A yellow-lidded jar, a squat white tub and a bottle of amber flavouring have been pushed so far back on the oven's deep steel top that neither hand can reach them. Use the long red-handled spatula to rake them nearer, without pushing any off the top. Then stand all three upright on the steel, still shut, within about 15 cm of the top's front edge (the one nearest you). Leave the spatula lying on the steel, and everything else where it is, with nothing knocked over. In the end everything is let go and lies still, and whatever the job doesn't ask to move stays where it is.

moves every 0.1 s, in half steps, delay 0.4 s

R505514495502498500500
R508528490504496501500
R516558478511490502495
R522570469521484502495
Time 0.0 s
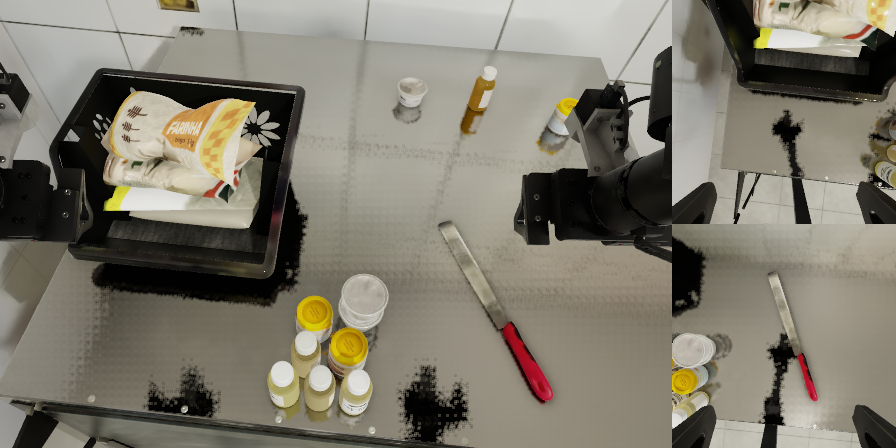C554 R567601325499590543600500501092 L428601322498590543600501502092

R525584464529476502494
R527590472537468503500
R527596480541464502494
R525598485543460499495
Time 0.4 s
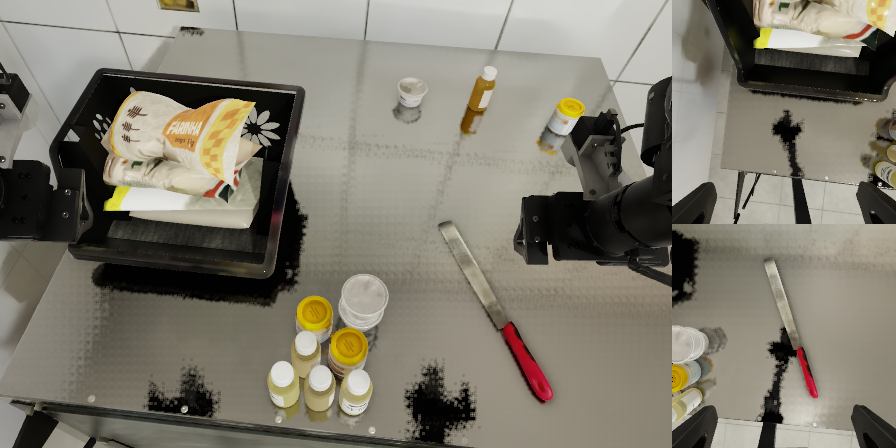C554 R571615318498591541600502501087 L428601322498590543600501502092

R524596487544456497493
R526592487546454497495
R524584487546456495495
R520578490544456495500
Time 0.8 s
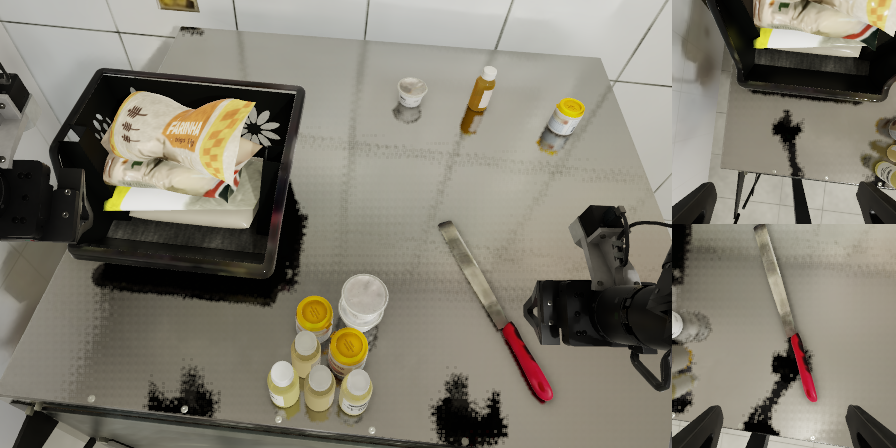C554 R577637309490587549599507508080 L428601322498590543600501502092

R512556498539460492500
R507536505535466491500
R498508513529474490500
R495496513524482495500
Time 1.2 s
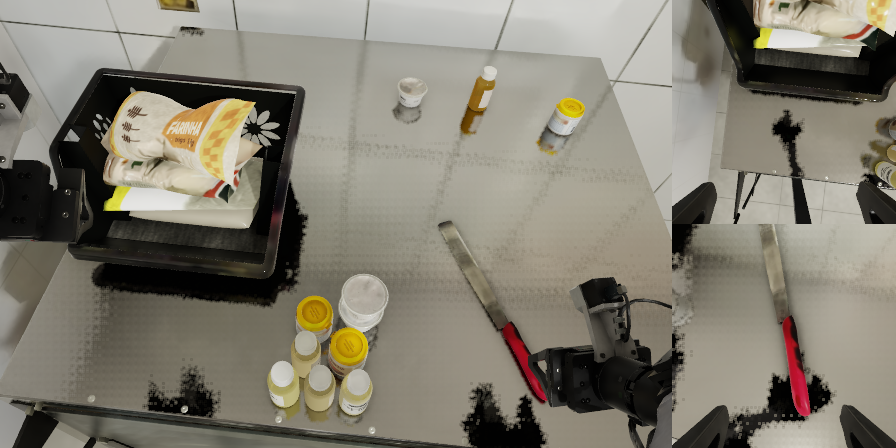C554 R582653303482580557598508519074 L428601322498590543600501502092

R488490511516488501500
R485492507513494505500
R483492508509496506500
R483492506510496508500
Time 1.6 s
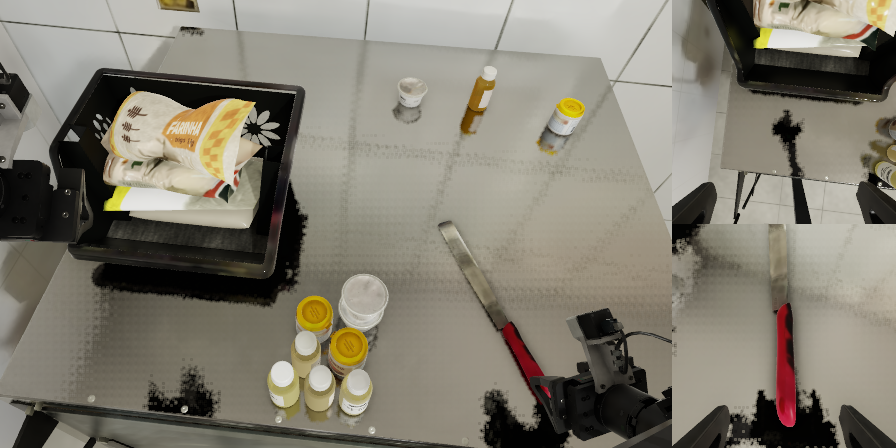C554 R585659303479575562595500531074 L428601322498590543600501502092

R485492505507498507500
R488494502506498507500
R490498500501500506500
R491500498
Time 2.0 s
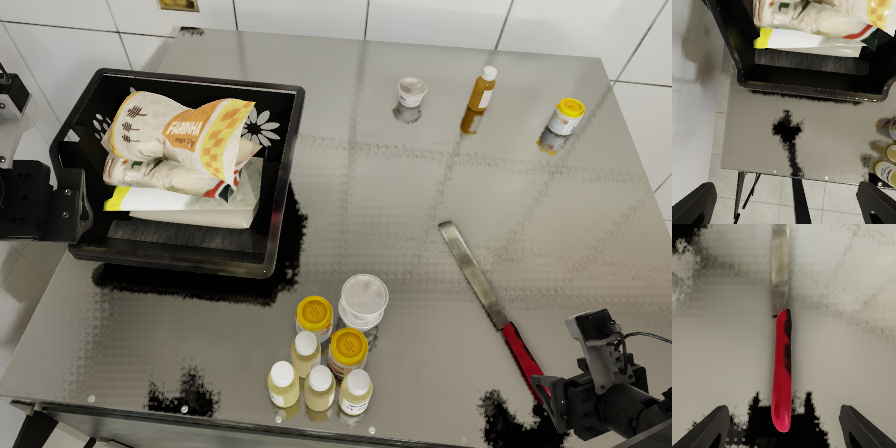C554 R584658304478573564594499533074 L428601322498590543600501502092

R493502497
R493502497
R495502497
hold
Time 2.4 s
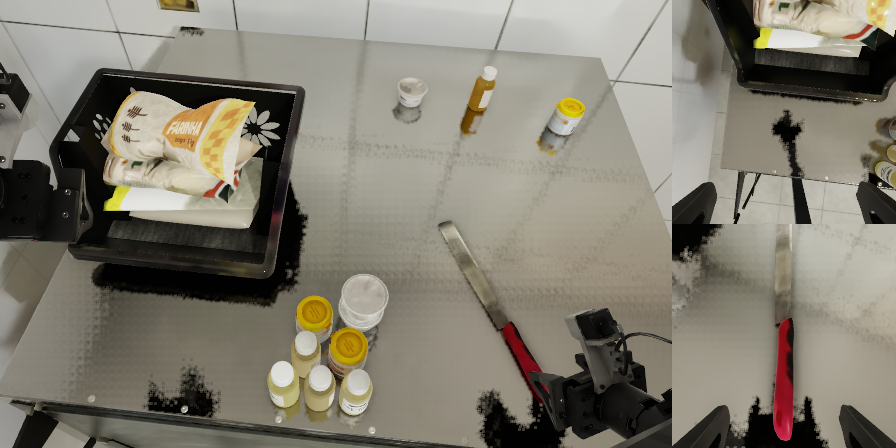C554 R584658304477571567594498534074 L428601322498590543600501502092

hold
hold
hold
hold
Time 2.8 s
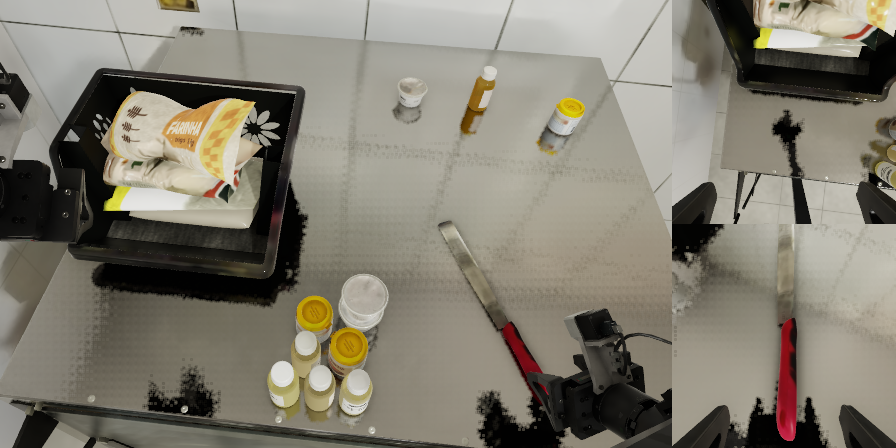C554 R583658304476571566594500534074 L428601322498590543600501502092

R503518505500500500490
R502536510500500500490
R506558519500500498487
R512568528501500496492
R520562531504500489493
R528552529505502487500
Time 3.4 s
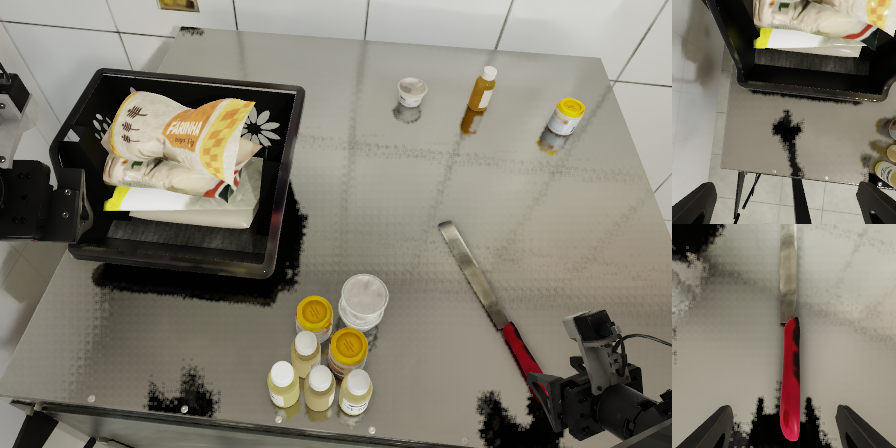C554 R582660304475571565594503534065 L428601322498590543600501502092

R531538524507504484494
R527540515502504487495
R517534505498502490460
R522516508500502488460
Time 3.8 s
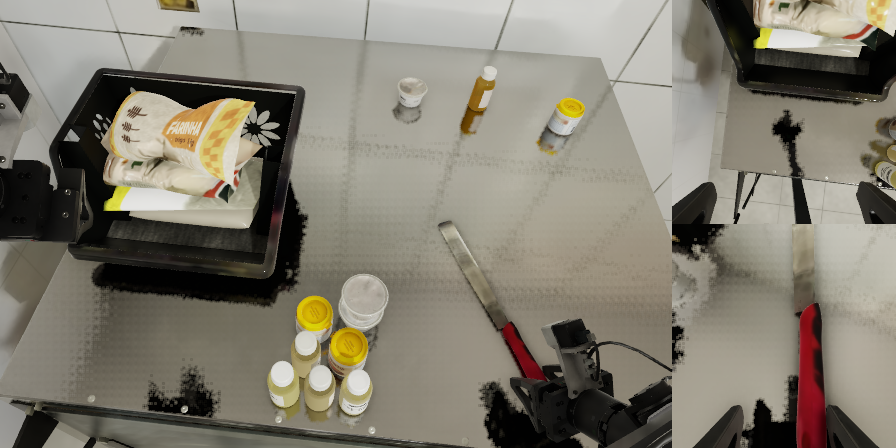C554 R580670307472570566594505535054 L428601322498590543600501502092

R518508507498502490467
R513508505498502492481
R513508503498500492482
R513508503498500492482
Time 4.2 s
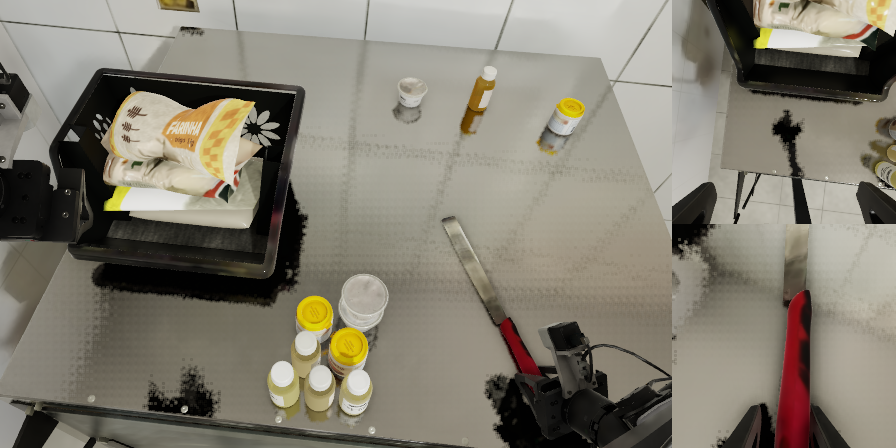C554 R581674307473570566594503534019 L428601322498590543600501502092

R511508502496500493490
R510508500497500495490
R508508498
R505506495
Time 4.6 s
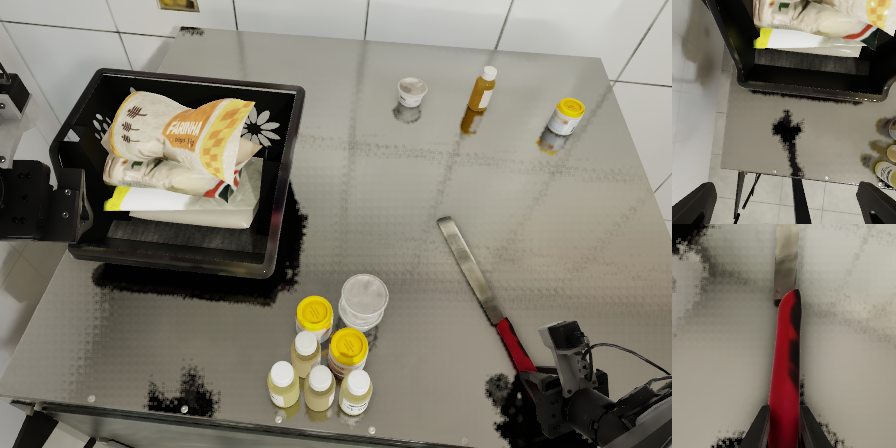C554 R581674308474570567594503534019 L428601322498590543600501502092

R503506495
R503506493
R503506495
R503506495
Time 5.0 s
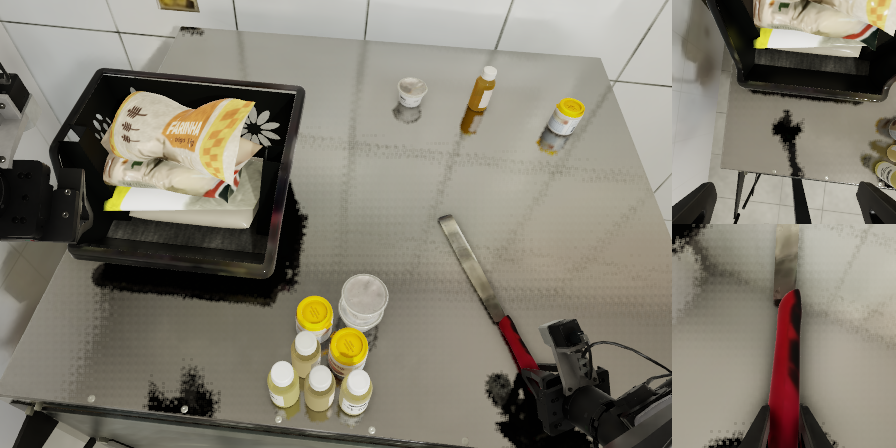C554 R582674309475570567594500534019 L428601322498590543600501502092

R503504495
R503504495
R504504497
R502504498
R504504497
R503504495
R503504495
R503504495
R502504498
R505488503
R510472510502500498490
R523436532505500495490
R533400552511498492490
R550380586519496482490
R555370609526494478490
R559396631529490470490
R568416643529488461490
R580442655529488451490
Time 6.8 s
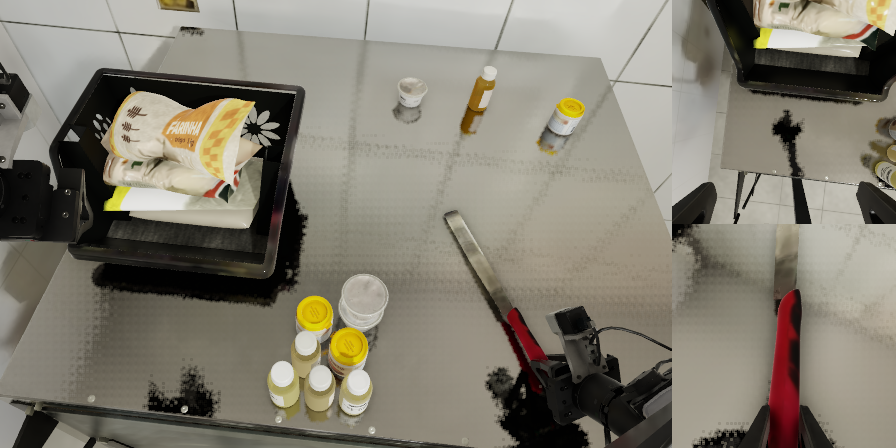C554 R588667314480572566593494535019 L428601322498590543600501502092

R592450661529488443490
R600444670534488436490
R603436675537486431490
R603430677539484429490
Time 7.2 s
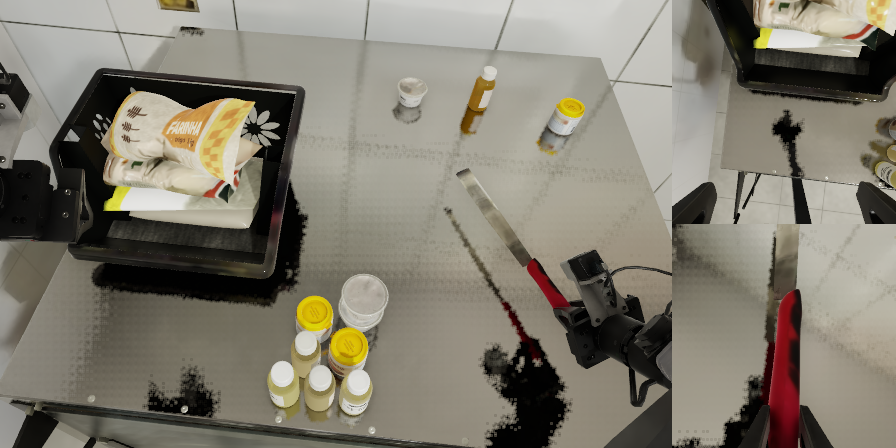C554 R597660335488572568588476541019 L428601322498590543600501502092

R603426677538480427490
R595426668538480427490
R590424661537480429490
R569426631533482440490
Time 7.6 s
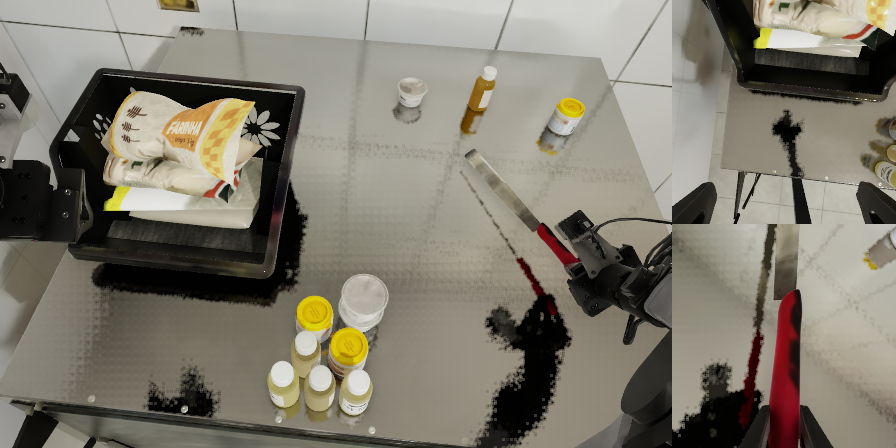C554 R611661357503570572576452544019 L428601322498590543600501502092

R554426605528484449490
R532432567523486465490
R520438547519488474490
R509442535519490482490
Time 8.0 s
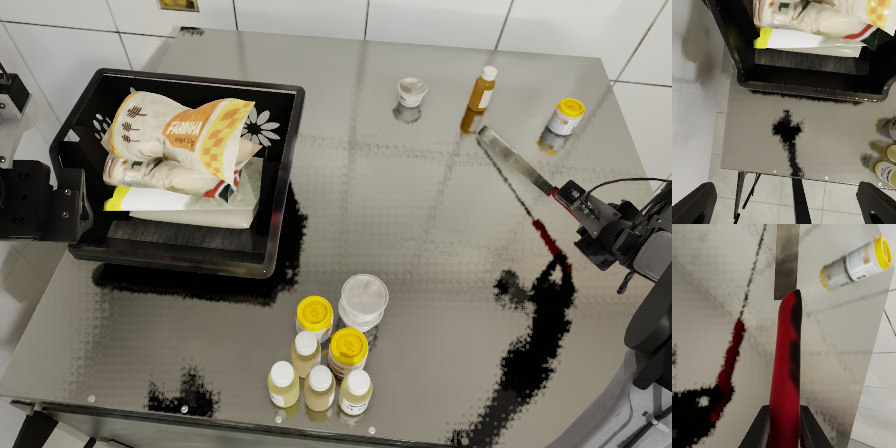C554 R623660377515561578558431544019 L428601322498590543600501502092

R509444533517490484490
R507446533518490486490
R506446531518490486490
R504450530516492489490
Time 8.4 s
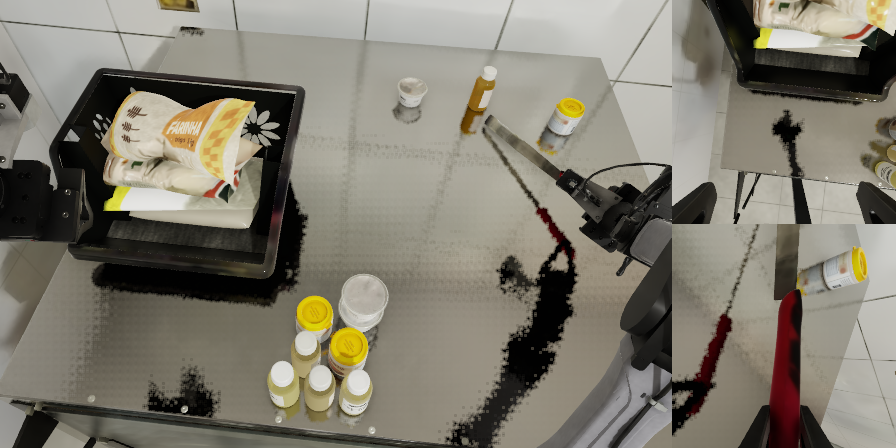C554 R625659380518559579552426543019 L428601322498590543600501502092

R500460522513494493490
R495472515509494496490
R493484507506494499490
R495492503
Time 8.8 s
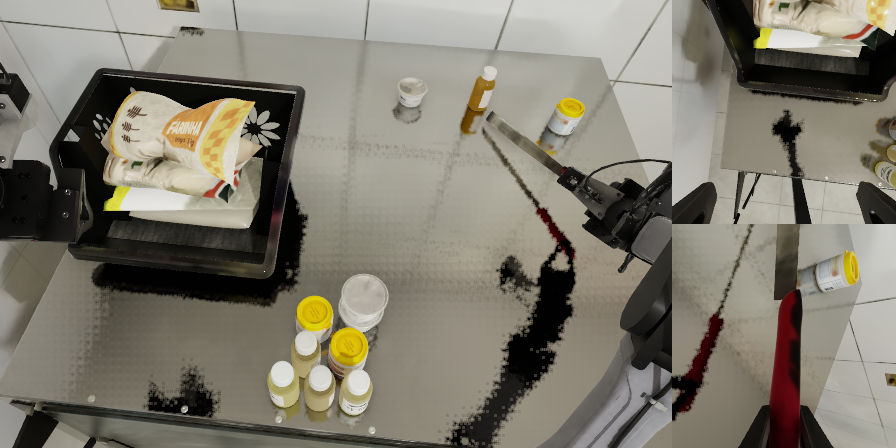C554 R627656382519555581547422542019 L428601322498590543600501502092

R496496501
R498496500
hold
hold
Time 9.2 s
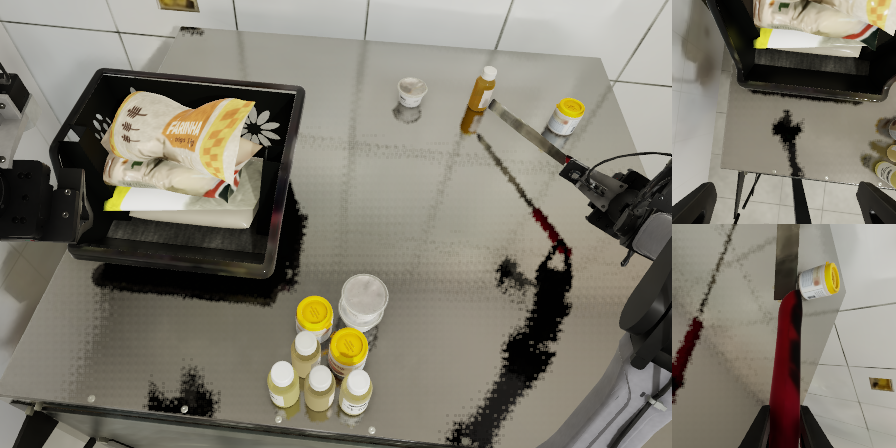C554 R626653384518552584545420540019 L428601322498590543600501502092

hold
hold
hold
hold
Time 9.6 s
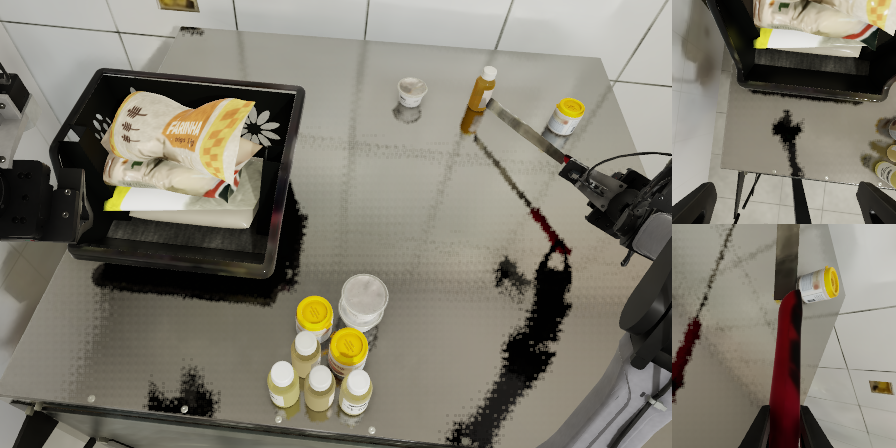C554 R626653384518552584545420540019 L428601322498590543600501502092

hold
R491490506500498502490
R480482512500496500490
R462486536500492502490
R448494557498490502490
R445510572496492503490
R448538574493496506490
R457568568486500509490
R464580562484504509490
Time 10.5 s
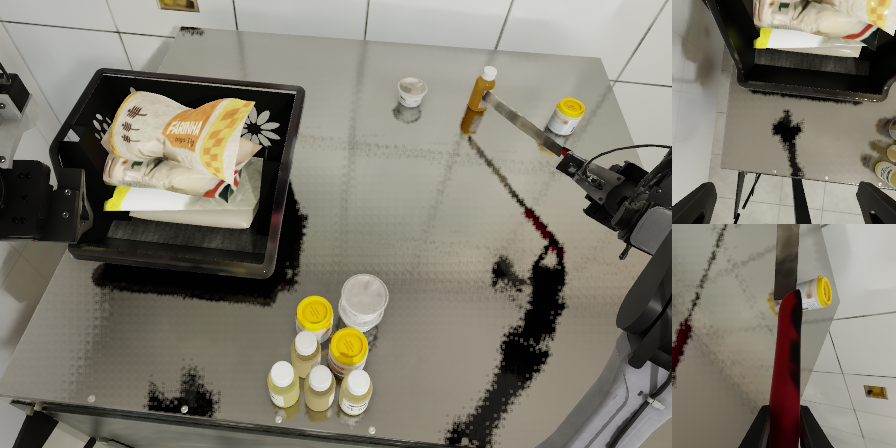C554 R622648390515548586541418539019 L428601322498590543600501502092

R470572563484506509490
R468562564487506509490
R470558561487506507490
R471560557487506507490
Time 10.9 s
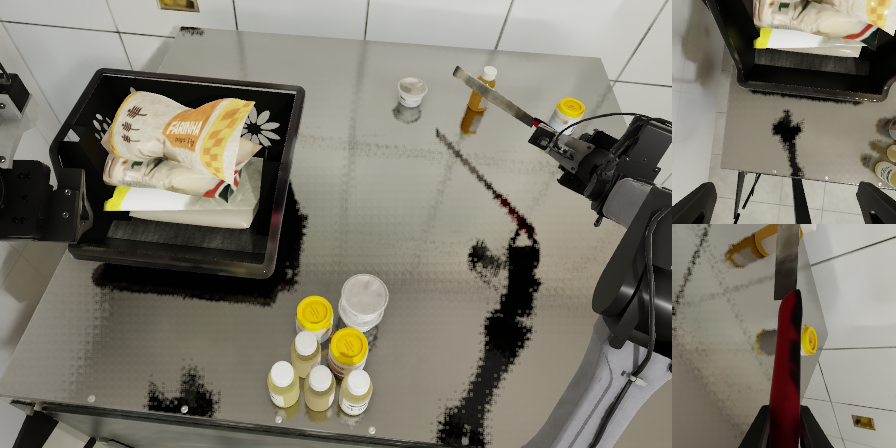C554 R612648405509546588537416540019 L428601322498590543600501502092

R473568550485504507490
R477572546485504507490
R481572537485504507490
R484570530485504507490
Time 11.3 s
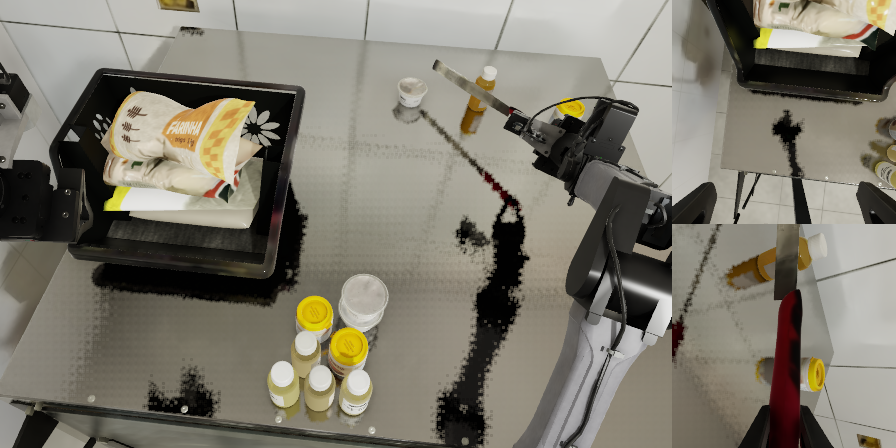C554 R606650418506546589535416541019 L428601322498590543600501502092

R492562512485506507490
R500554500485508507490
R506550491487508507490
R510546490489508504490
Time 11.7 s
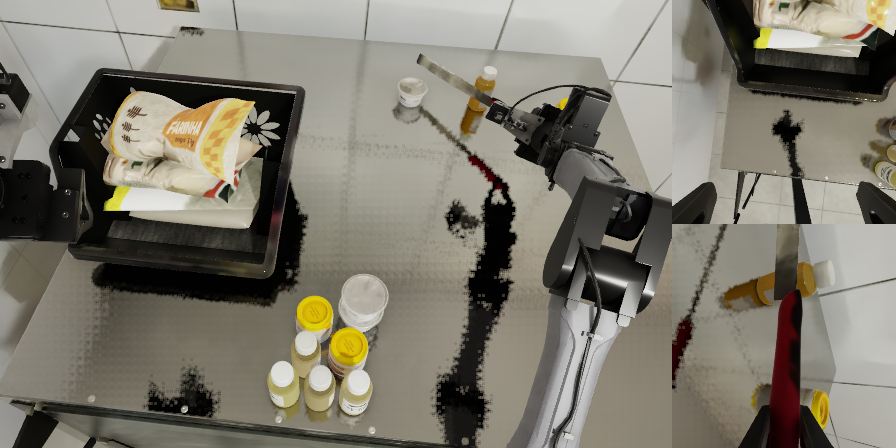C554 R601654427503546589534416543019 L428601322498590543600501502092

R510546490489508504490
R508546490489508504490
R509544492489508504490
R507534493491506504490
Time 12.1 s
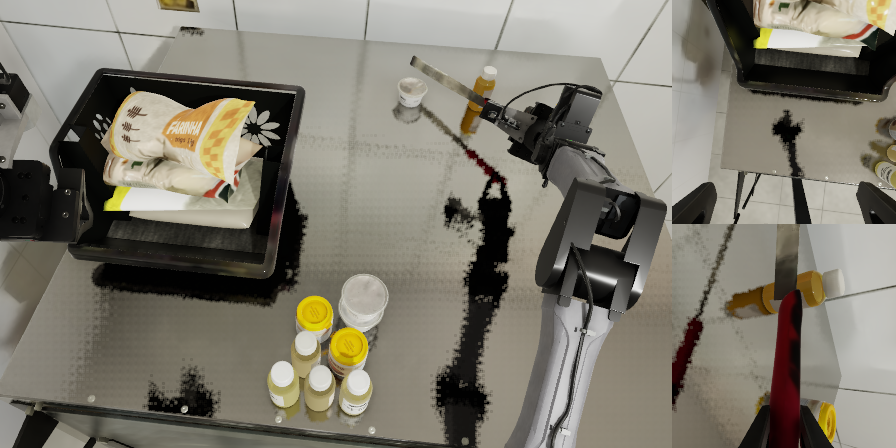C554 R600655428502547588534417544019 L428601322498590543600501502092

R505518495495504503490
hold
R504498499
hold
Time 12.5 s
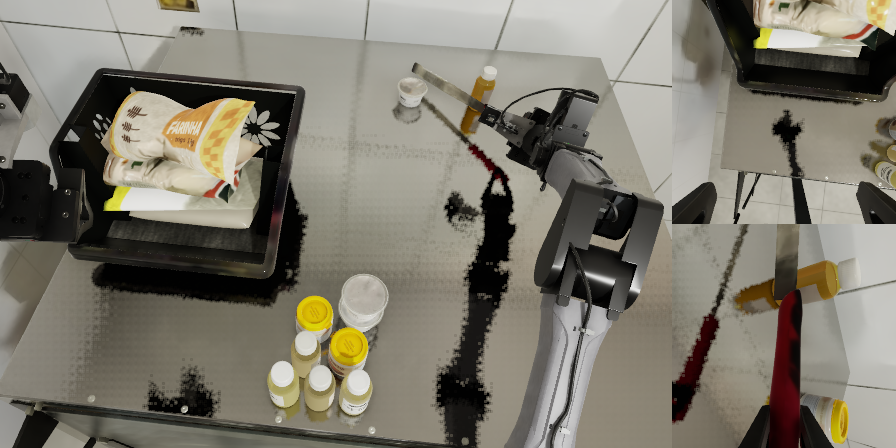C554 R600661427504552586538420547019 L428601322498590543600501502092

hold
hold
hold
R496498499502492498490
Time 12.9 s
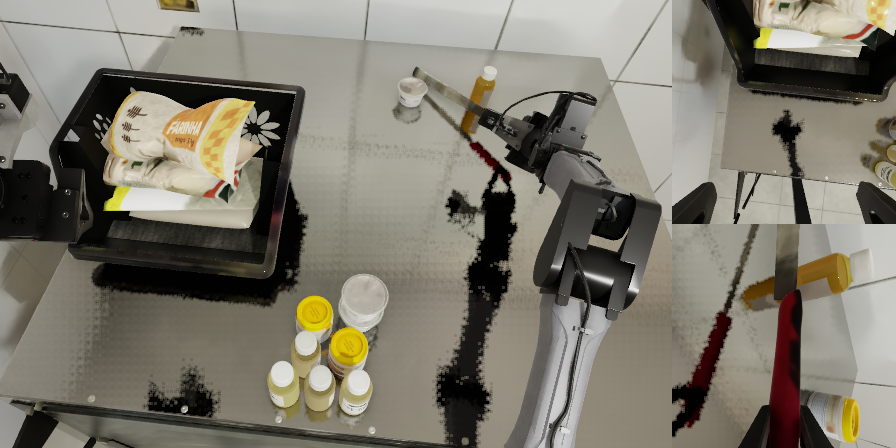C554 R601661427504552585539420547019 L428601322498590543600501502092

R491500498502484498490
R485500497502472498490
R475500497502460500490
R474502493500452500490
R473504489500446500490
R465504479500444502490
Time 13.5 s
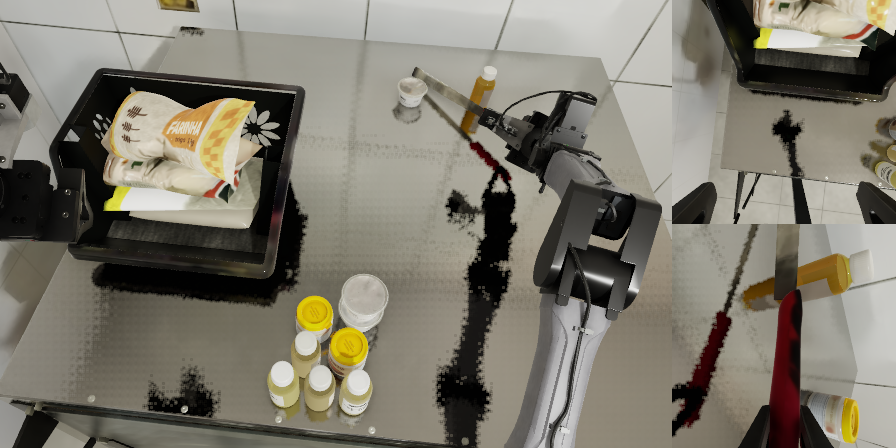C554 R599661427500552585536420549019 L428601322498590543600501502092

R451506469500442502490
R434510446499444504490
R422508428501448504490
R418506406499454504490
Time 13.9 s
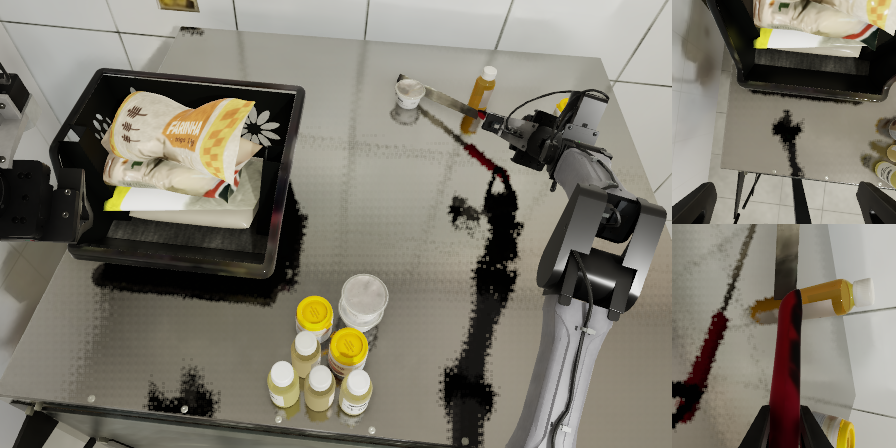C554 R600660427487552585527420553019 L428601322498590543600501502092

R422492397502462498490
R433480399505468493490
R439476402509472492490
R444476403511474492490
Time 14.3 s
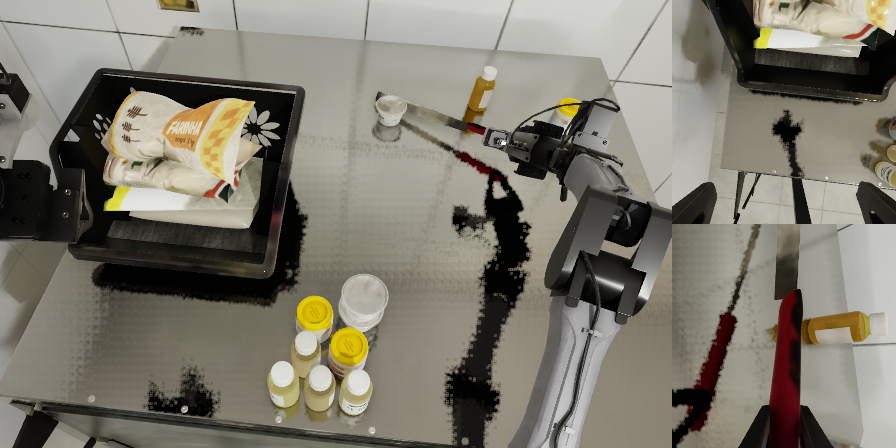C554 R591664417466552578520423560019 L428601322498590543600501502092

R446476403511474492490
R454476413511476492490
R463474426511478492490
R484462452511488492490
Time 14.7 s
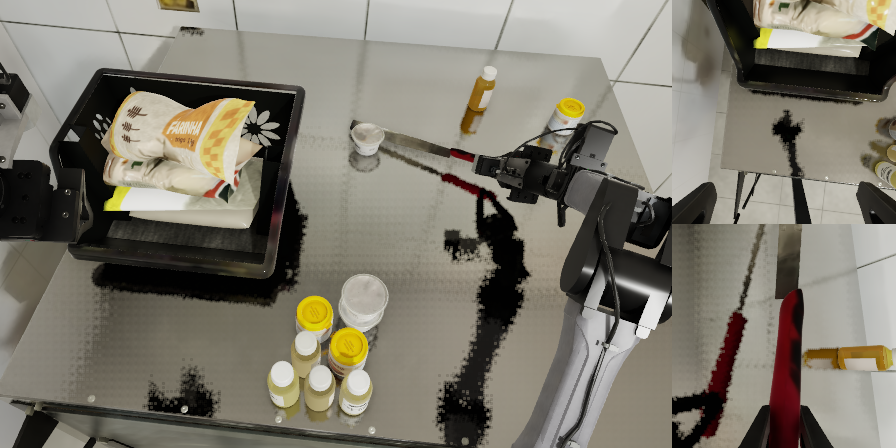C554 R583665404459553574515424563019 L428601322498590543600501502092

R501450473511496494490
R523434475509508494490
R542420467509518496490
R561414441507530496490
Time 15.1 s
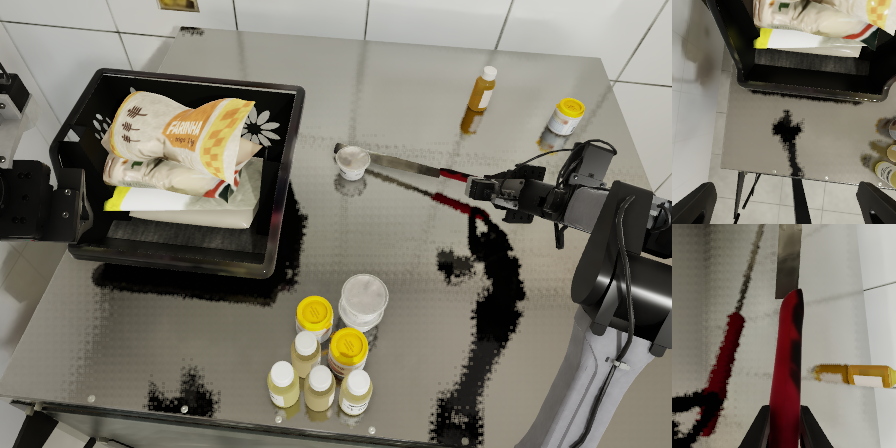C554 R578664394455553572510423563019 L428601322498590543600501502092

R572414424508538498490
R588422421508546500490
R598430429510550500490
R610442451510552500490
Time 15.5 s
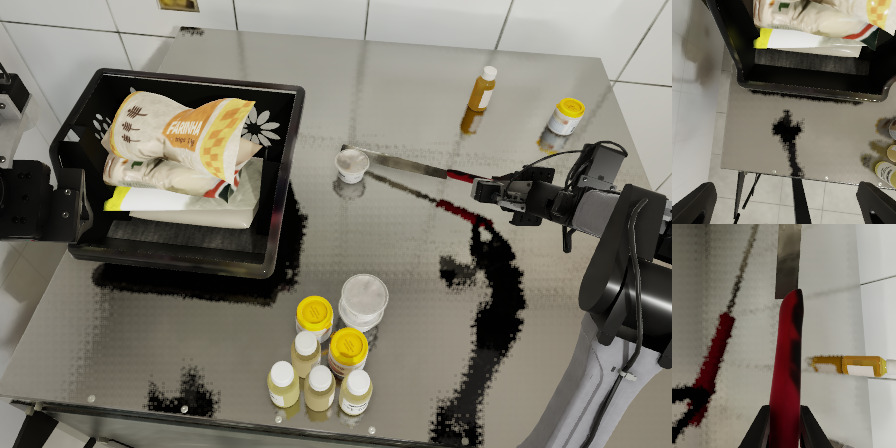C554 R584659390463554575512422562019 L428601322498590543600501502092

R618450468510552500490
R617456495510550498490
R617460511510546498490
R614464538512540498490
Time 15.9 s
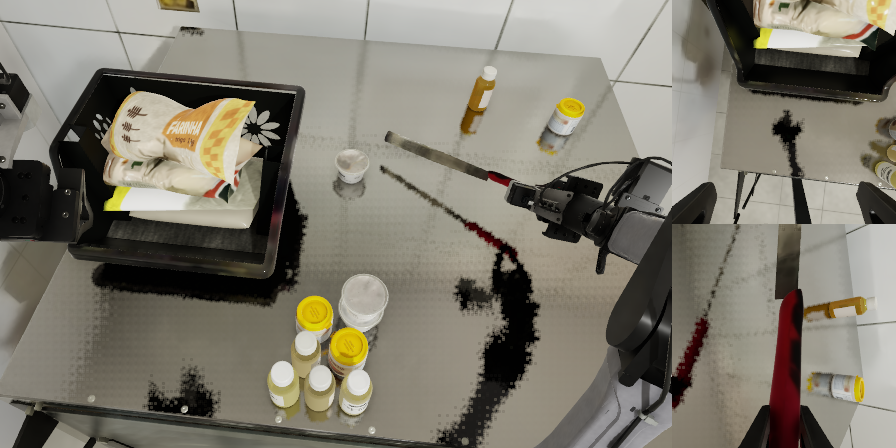C554 R602653378487555582529422556019 L428601322498590543600501502092

R617478554510538498490
R608500560506534501490
R598510562504530501490
R575514568505522503490
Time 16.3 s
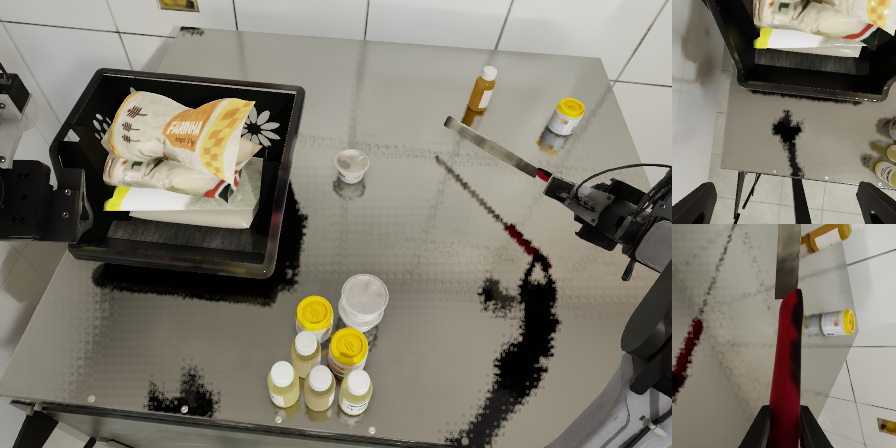C554 R618649379505554584538421548019 L428601322498590543600501502092

R556518574503516504490
R524524577501506504490
R501528577501500504490
R475532579499492504490
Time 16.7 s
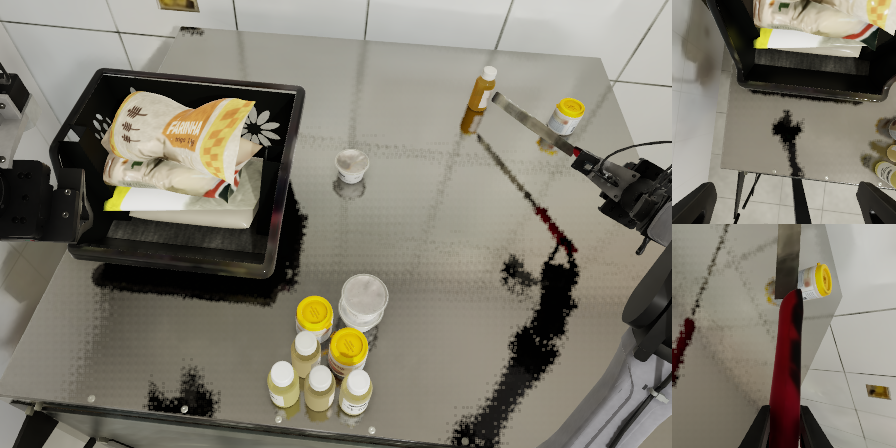C554 R634651391519552584544419540019 L428601322498590543600501502092

R461530579499490504490
R459526572499488504490
R464524562499490504490
R470520551499492504490
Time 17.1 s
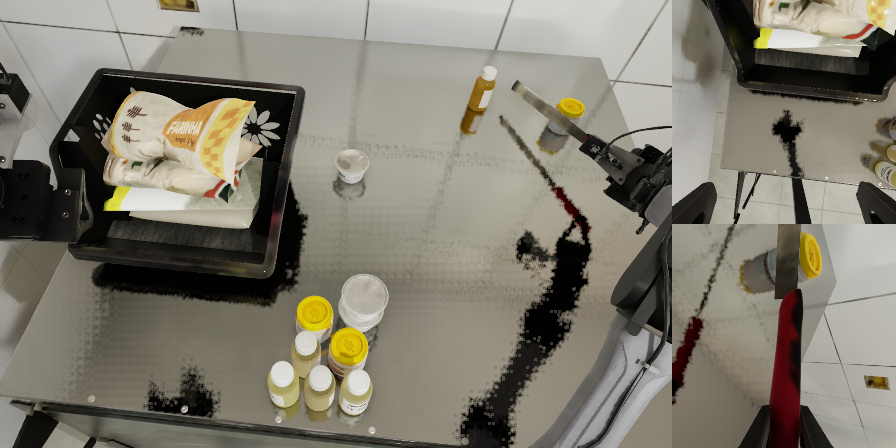C554 R640656405521551583544419539019 L428601322498590543600501502092

R474518544501492504490
R479514527499494504490
R482510514499496504490
R487504505
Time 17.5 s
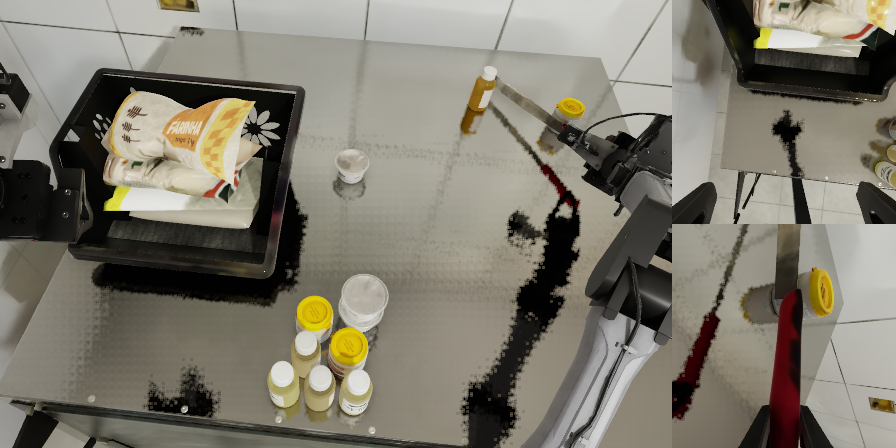C554 R636659414517551584542419541019 L428601322498590543600501502092

R489500504
R489500504
R489500504
R489500504
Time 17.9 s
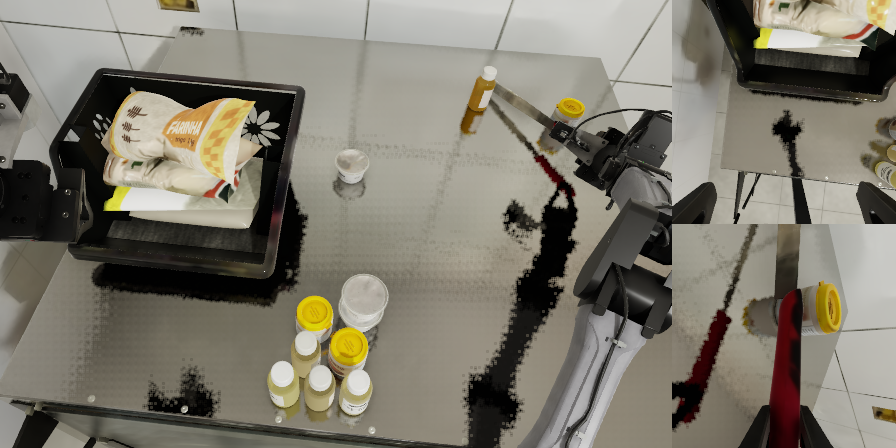C554 R634661417516552584542420542019 L428601322498590543600501502092

R491500504
R491500504
R495500503
hold
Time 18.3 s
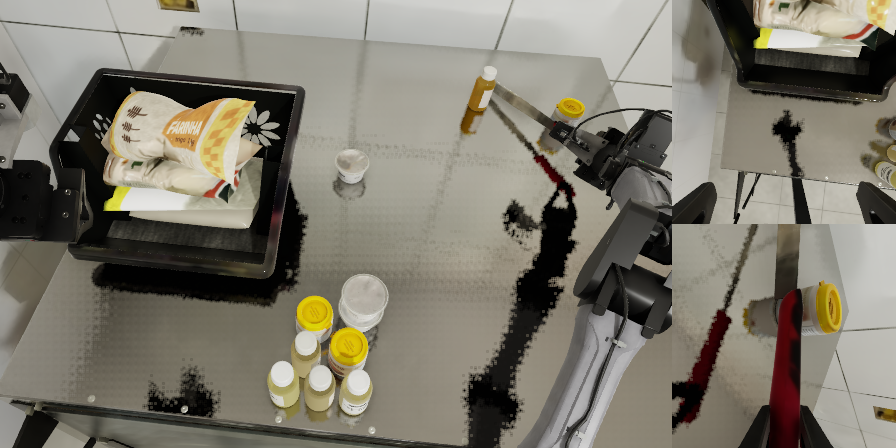C554 R634661417516552584543420542019 L428601322498590543600501502092

hold
hold
hold
hold
